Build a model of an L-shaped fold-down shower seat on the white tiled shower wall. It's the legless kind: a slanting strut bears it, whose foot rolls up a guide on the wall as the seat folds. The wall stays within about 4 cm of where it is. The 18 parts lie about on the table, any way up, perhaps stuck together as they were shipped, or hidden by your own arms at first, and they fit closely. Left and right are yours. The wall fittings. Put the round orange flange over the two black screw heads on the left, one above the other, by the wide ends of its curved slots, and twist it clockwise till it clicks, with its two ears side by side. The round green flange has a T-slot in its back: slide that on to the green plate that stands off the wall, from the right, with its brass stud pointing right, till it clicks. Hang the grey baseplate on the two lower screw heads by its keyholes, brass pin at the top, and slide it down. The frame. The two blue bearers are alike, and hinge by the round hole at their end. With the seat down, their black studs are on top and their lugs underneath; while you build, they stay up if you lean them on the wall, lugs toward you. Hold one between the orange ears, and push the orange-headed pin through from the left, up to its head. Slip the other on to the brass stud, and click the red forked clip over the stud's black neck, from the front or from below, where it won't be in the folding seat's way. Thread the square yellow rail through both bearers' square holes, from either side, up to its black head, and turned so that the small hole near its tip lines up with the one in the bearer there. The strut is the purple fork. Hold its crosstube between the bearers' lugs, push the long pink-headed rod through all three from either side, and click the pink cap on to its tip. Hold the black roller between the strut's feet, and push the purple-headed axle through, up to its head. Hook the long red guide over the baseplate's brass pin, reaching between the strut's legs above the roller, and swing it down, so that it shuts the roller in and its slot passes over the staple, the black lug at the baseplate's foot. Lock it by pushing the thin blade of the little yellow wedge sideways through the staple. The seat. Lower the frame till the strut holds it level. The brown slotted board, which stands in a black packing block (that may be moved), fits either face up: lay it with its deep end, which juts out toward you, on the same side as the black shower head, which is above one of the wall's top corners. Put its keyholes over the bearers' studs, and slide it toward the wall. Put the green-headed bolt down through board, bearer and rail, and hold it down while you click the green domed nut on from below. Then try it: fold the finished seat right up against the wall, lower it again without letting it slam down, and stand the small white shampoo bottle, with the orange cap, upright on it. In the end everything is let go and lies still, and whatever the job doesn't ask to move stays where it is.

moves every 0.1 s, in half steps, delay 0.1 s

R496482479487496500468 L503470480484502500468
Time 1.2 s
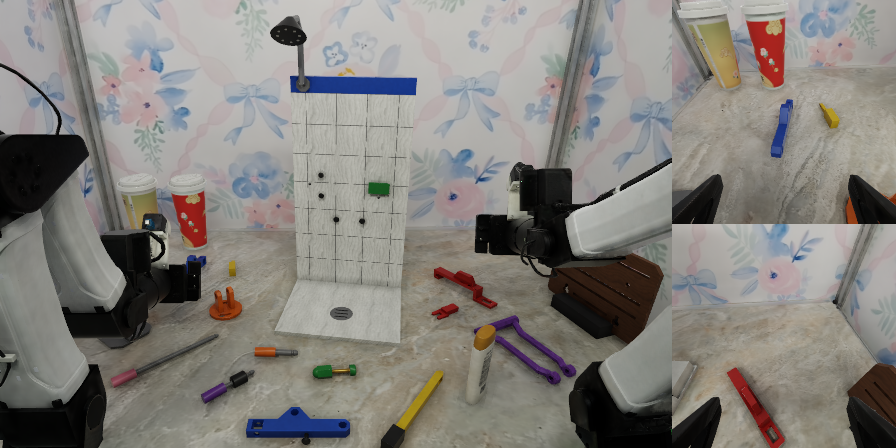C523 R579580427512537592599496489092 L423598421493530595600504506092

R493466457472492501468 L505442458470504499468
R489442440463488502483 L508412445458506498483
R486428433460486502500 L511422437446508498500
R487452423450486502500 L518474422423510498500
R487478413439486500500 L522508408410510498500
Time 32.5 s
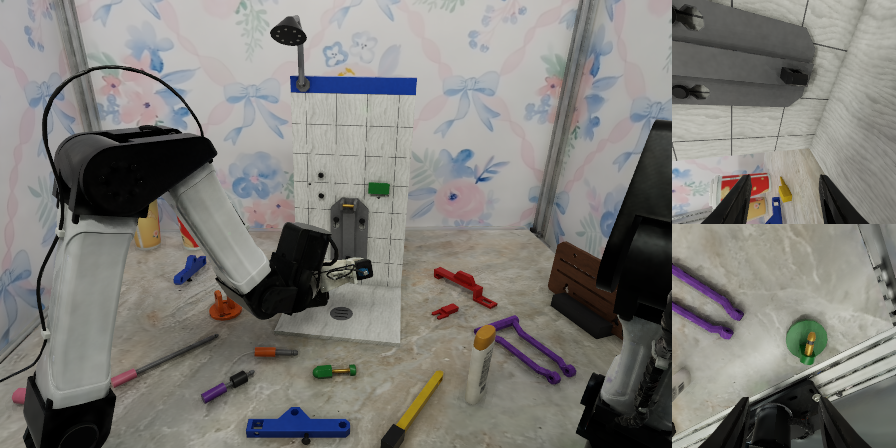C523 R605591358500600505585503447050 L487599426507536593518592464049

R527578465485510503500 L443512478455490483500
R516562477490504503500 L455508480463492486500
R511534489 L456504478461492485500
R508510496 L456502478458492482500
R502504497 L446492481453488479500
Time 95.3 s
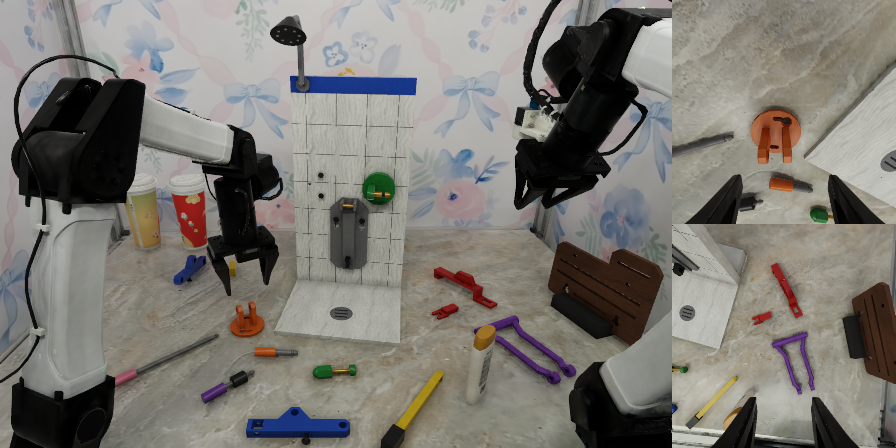C523 R573554395493589546599501514040 L460601409504600502589495546062

L491514485494496508500
L491514483494496508500
L491514483494496508500
L491512485494498508500
L495506491495498506500
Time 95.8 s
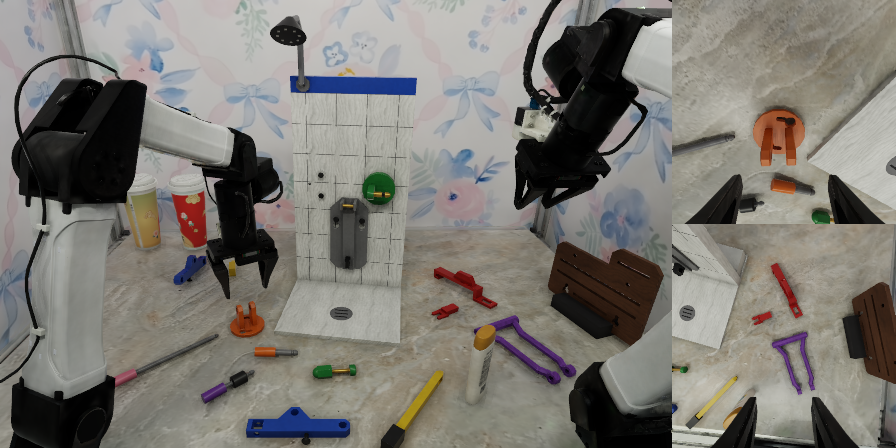C523 R573554395493589546599501514040 L460602408502600501588498547062

L495502493
L497500495
L500498497
L500496500
hold
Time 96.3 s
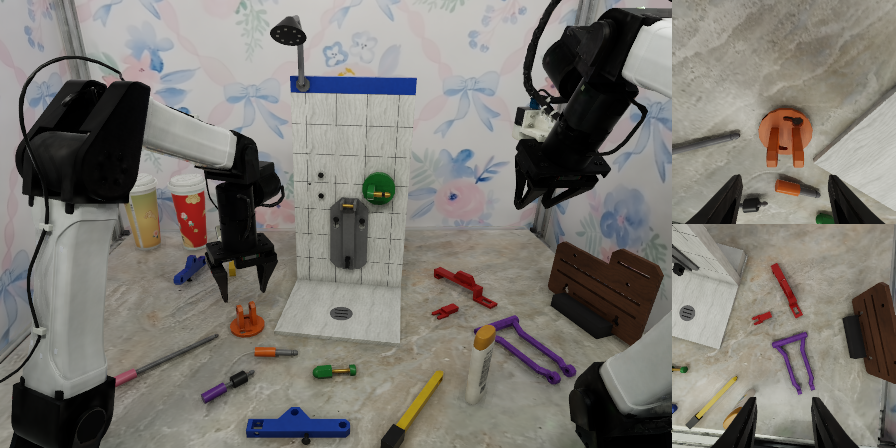C523 R573554395493589546599501514040 L459603407500600499588501548062

L502496501
L502496504
L502496504
L502496504
L502498504
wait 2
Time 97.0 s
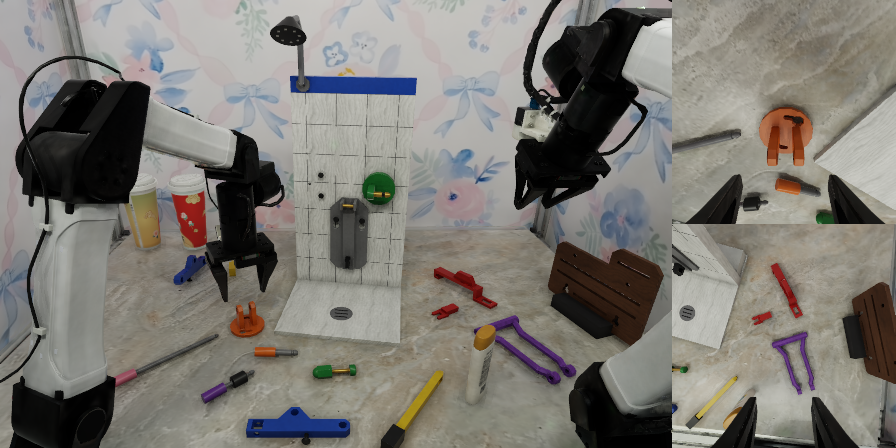C523 R573554395493589546599501514040 L459602407500600499588500548062

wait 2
L501516498
L501530498
L501532496
L501540493
L501540496501502498500
L501538496
L501536496
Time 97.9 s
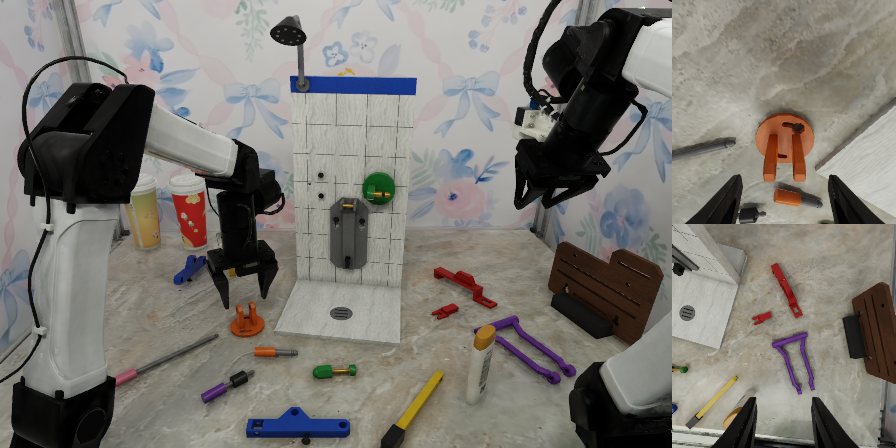C523 R573554395493589546599501514040 L459608407500600500588500548062

L501530498
L501530498
L501530496
L499528494
L499526494
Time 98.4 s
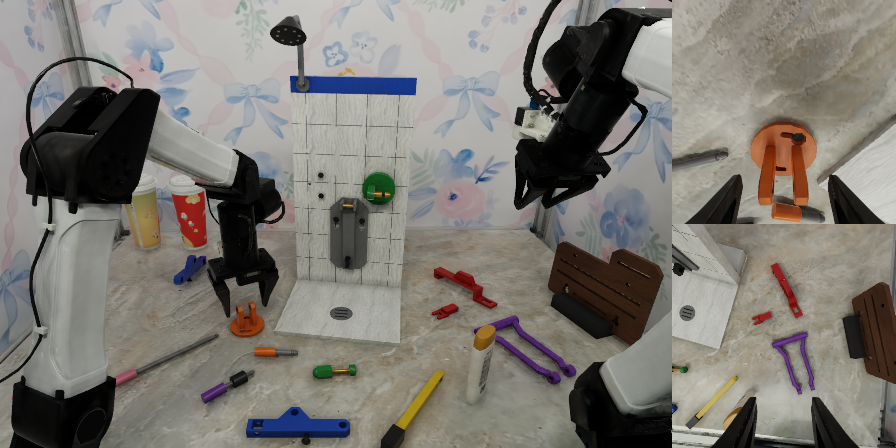C523 R573554395493589546599501514040 L459611407501600501588499548062

L499522494
L499518494
L498514493
L497514490
L497512490
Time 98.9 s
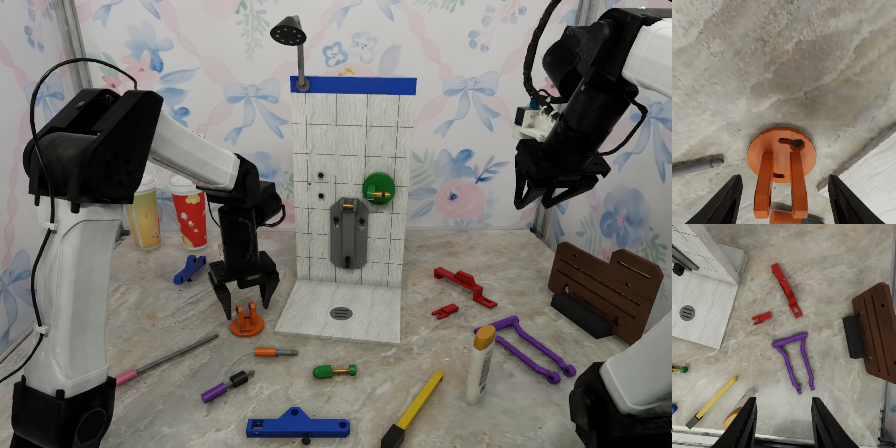C523 R573554395493589546599501514040 L460612408501600501588499548062

L497512490
L498508493
L500506497
hold
hold
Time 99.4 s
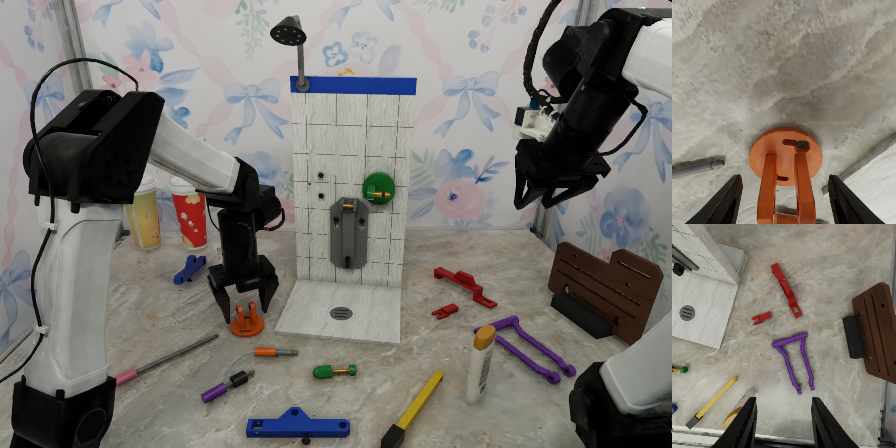C523 R573554395493589546599501514040 L459614407501600500588499548062

hold
hold
L501500498499500502460
L501500498499500502460
L501500498499500502478
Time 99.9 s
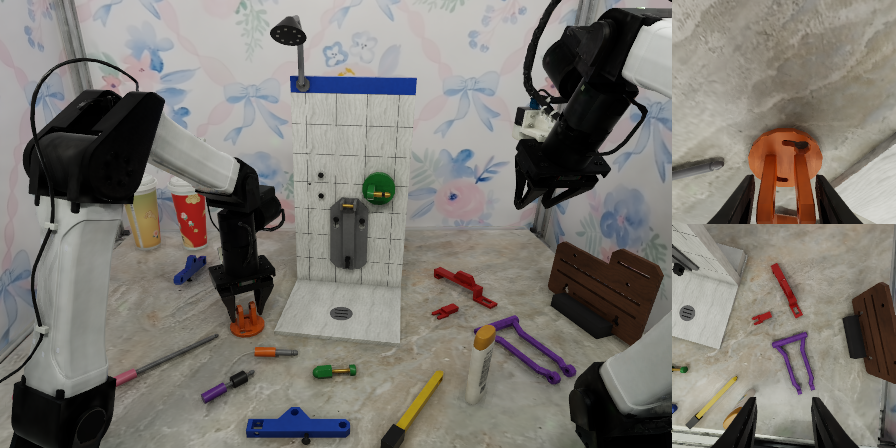C523 R573554395493589546599501514040 L459614407500600500588499547032

L500500500500500500490
L498500499500500500490
L500500500500500500490
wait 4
L500480500
L500458497
L503440500503500500490
L508426509511500499490
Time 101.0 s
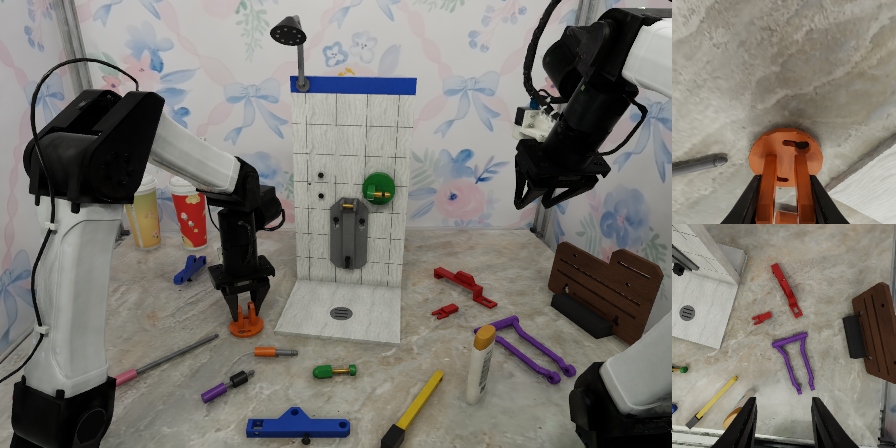C523 R573554395493589546599501514040 L459612406499600498588501547032

L519422518528498494490
L526418523542498492490
L531418529553496491490
L531426535557494489490
L531432542560490489490
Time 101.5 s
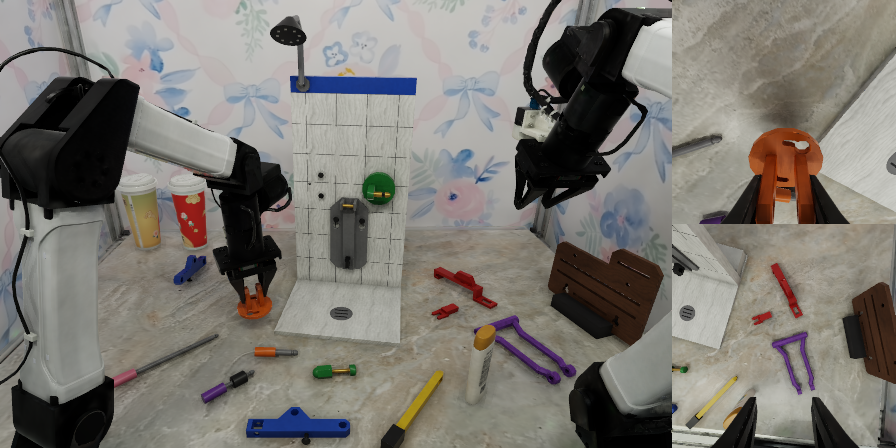C523 R573554395493589546599501514040 L465602407503599517590490543032

L531432548563490488490
L533426552564490487490
L535420556568490485490
L535414558569490483490
L534412557569488483490
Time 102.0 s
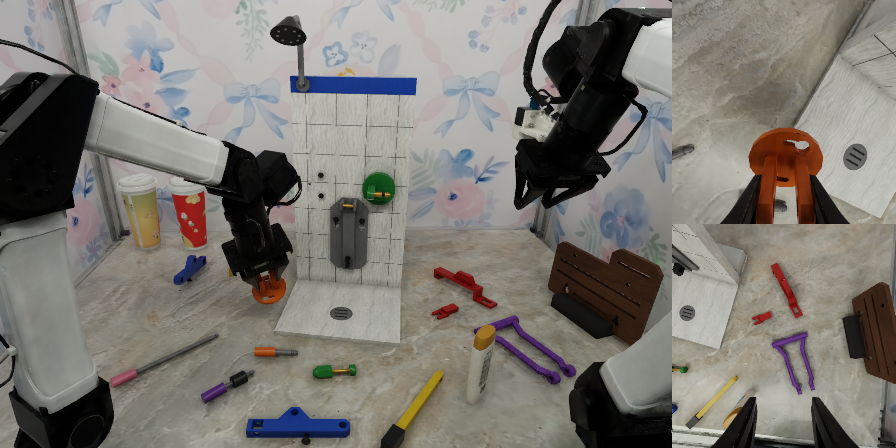C523 R573554395493589546599501514040 L471596410507589544589474538032

L535408558569488483490
L534404557570488482490
L534400554570490479490
L532396553571490477490
L534390554571490477490
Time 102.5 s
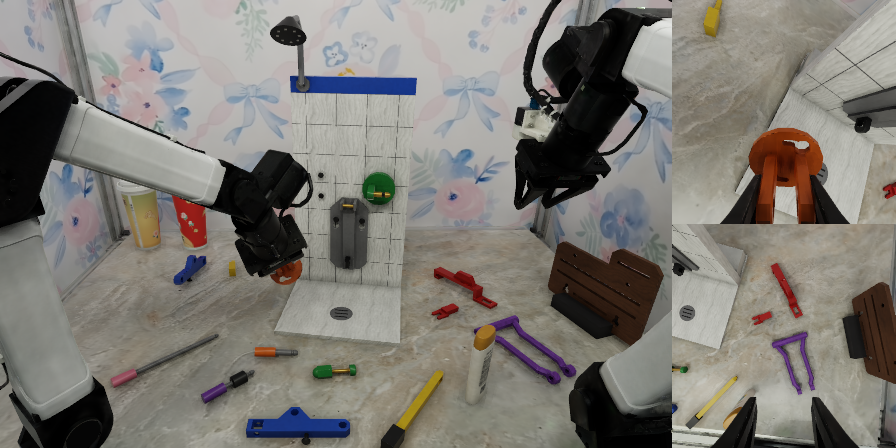C523 R573554395493589546599501514040 L477589415510571569587460528032

L535386553573490478490
L534382550574492480490
L533382546574492480490
L529382543573492478490
L531386542573492478490
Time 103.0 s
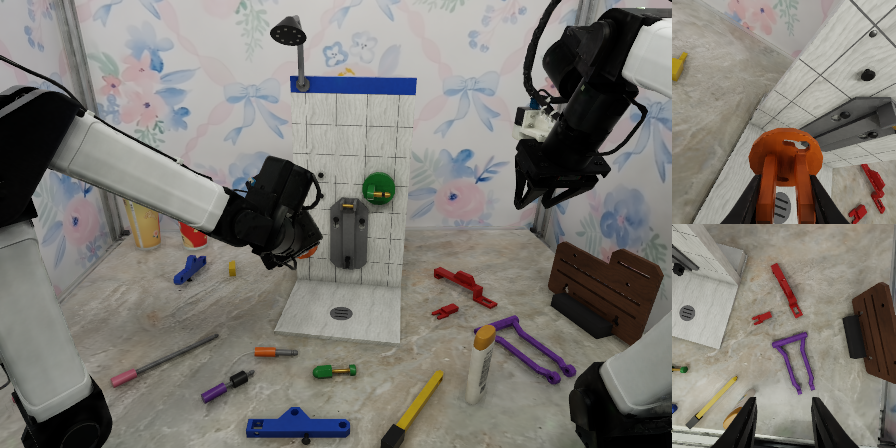C523 R573554395493589546599501514040 L485579421514543589584447512032

L530388539571492477490
L528388535571492477490
L517396534559492480490
L505404532546494480490
L496416528534494483490
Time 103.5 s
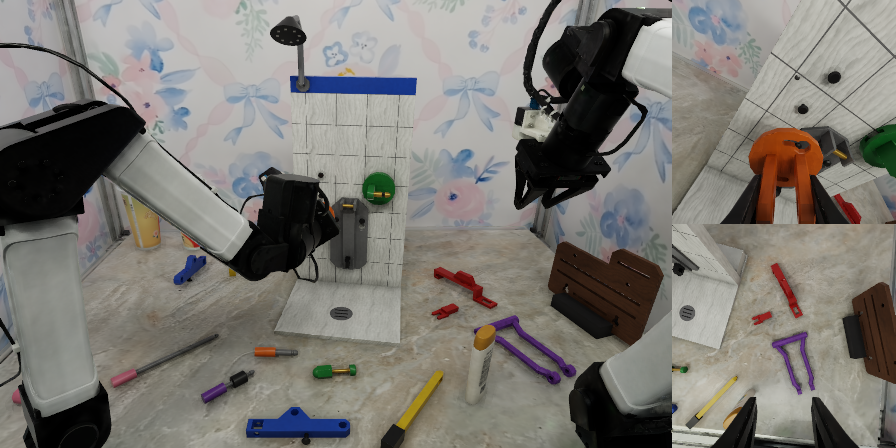C523 R573554395493589546599501514040 L491572427515516598582442497032

L496424528528494484490
L498432529524496486490
L497434530521496486490
L494436531521496486490
L495436526520496488490
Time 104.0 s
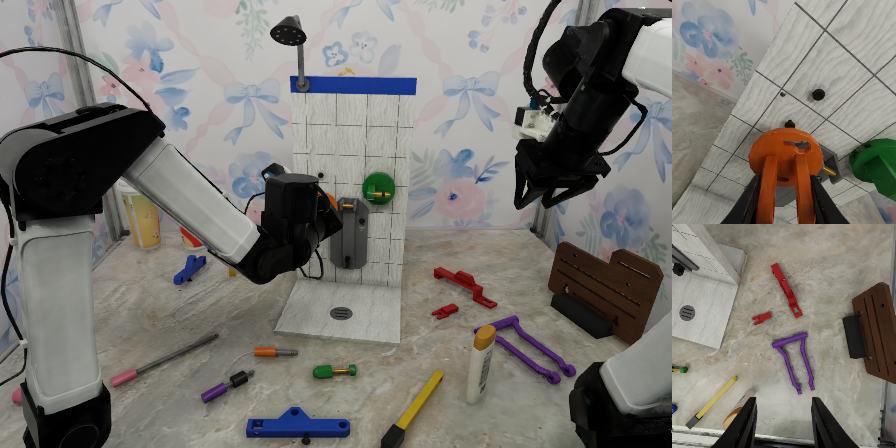C523 R573554395493589546599501514040 L492570430514510599581441494032

L497440520518498486490
L496442515517498488490
L496444512516498487490
L494444513514498488490
L496446512514500488490
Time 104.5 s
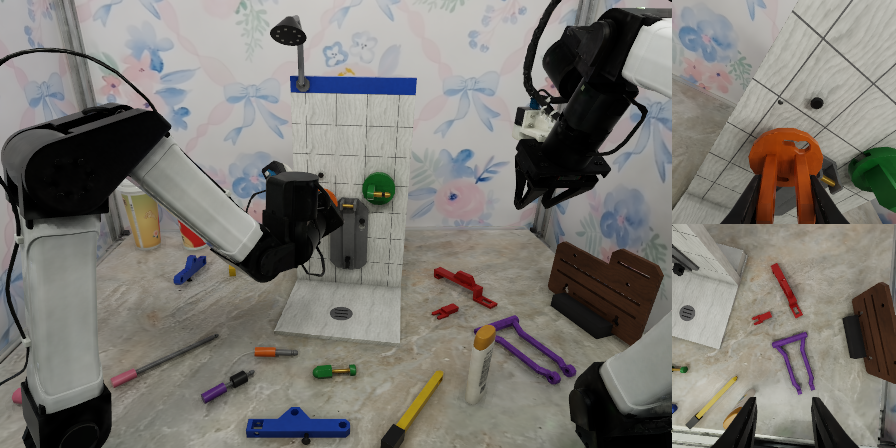C523 R573554395493589546599501514040 L492569432514508599580441494032

L495452509513500490490
L496466505511500493490
L500478500507500495490
L501484498
L501492498
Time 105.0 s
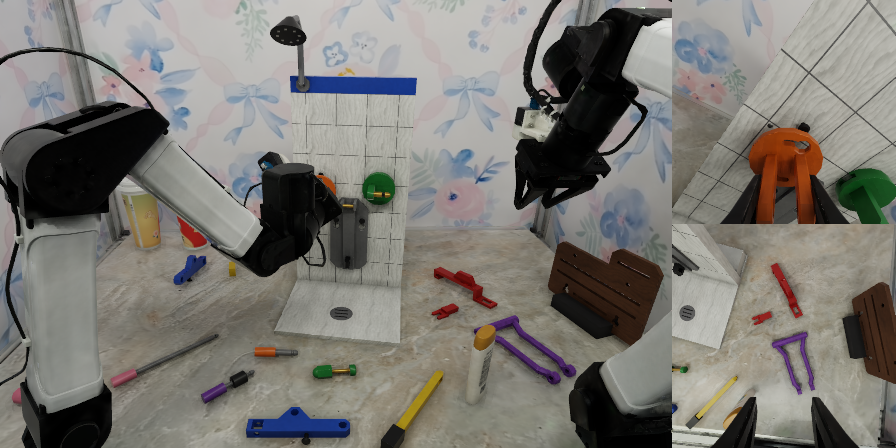C523 R573554395493589546599501514040 L491563433513502599578438491032

L500496497
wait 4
L499496504
L500496510
L500496513500502500490
L499500512
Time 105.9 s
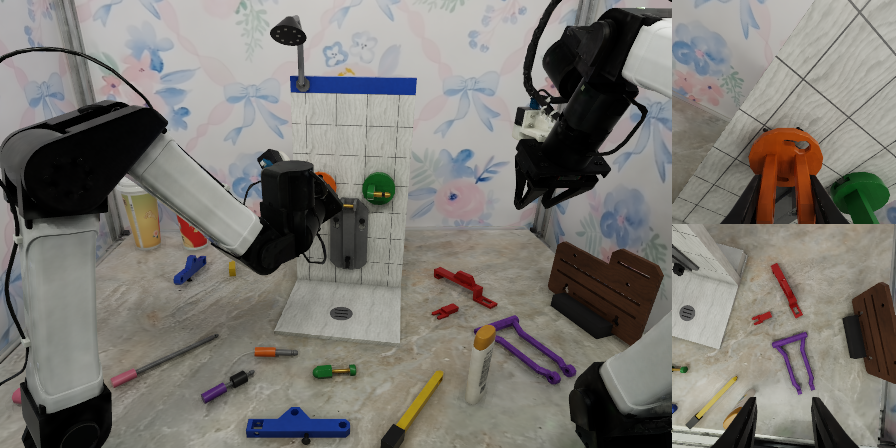C523 R573554395493589546599501514040 L491561434513500599577437490032

L498508509
L501510506
L501510506
L499510504
L499510504
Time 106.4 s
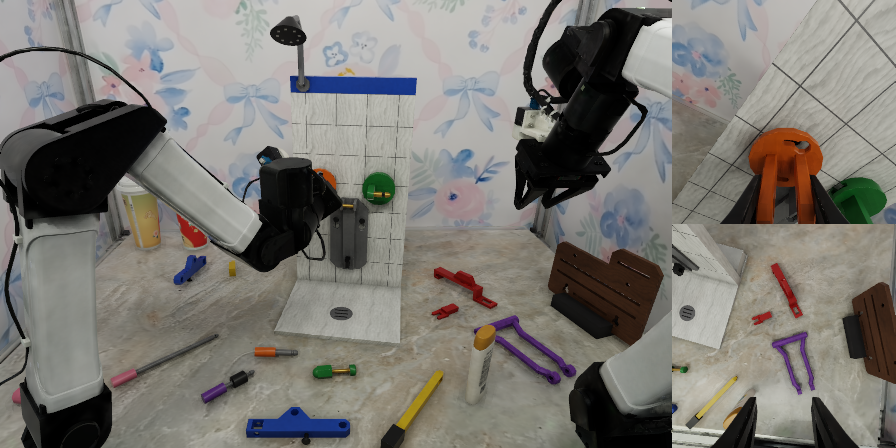C523 R573554395493589546599501514040 L491561435514500599577437489032

L499510504
L500510503
L500508503
L502508501
L502508501
L502508501
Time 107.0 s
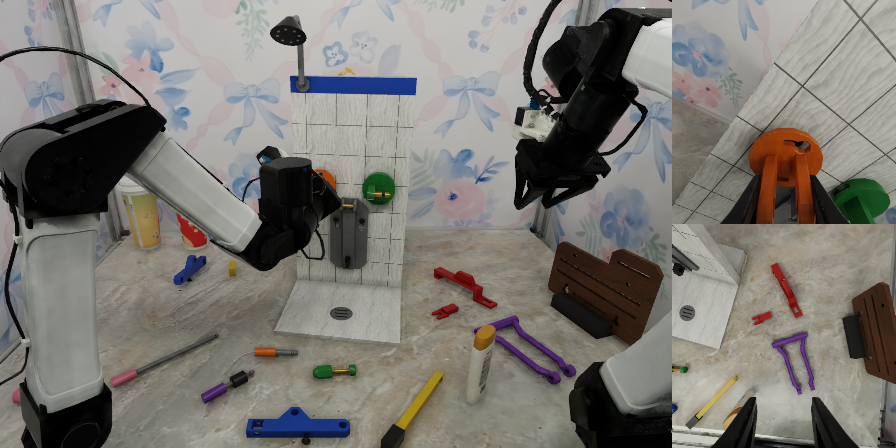C523 R573554395493589546599501514040 L491561435514501599577437490032

L502506501
L502506501
L502506501
hold
hold
hold
